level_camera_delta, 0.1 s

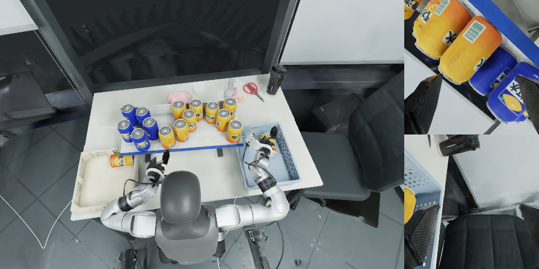R 289 850 561, 38 12 92, 30 -95 0, 80. L -188 857 454, 12 28 95, -77 63 -9, 74. Camera 1070, -1 84 55, 100 2 0

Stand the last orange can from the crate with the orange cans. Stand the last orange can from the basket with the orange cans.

R517548503477521530501 L451516496497489484499
